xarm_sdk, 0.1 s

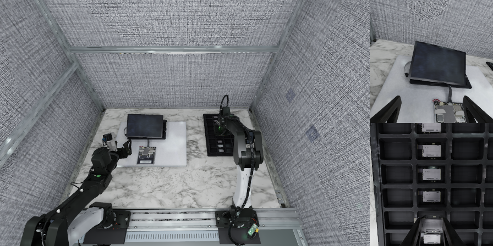R 486 -292 44, 36 0 -93, -1 -100 0, 28. L 334 270 179, 96 -11 -27, -5 -98 21, 81. Camera -122 -59 902, 63 0 -78, -1 -100 0
right.set_servo_cartesian([486.4, -292.0, 44.0, -179.7, -21.2, -0.4])
right.set_gripper_position(253)
left.set_servo_cartesian([334.0, 269.5, 178.5, 141.8, -69.7, 33.6])
left.set_gripper_position(735)

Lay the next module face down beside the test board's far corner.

right.set_servo_cartesian([476.8, -278.6, 107.2, -176.8, -27.4, 1.7])
right.set_gripper_position(210)
left.set_servo_cartesian([319.0, 231.9, 183.0, 132.1, -56.4, 33.8])
left.set_gripper_position(676)
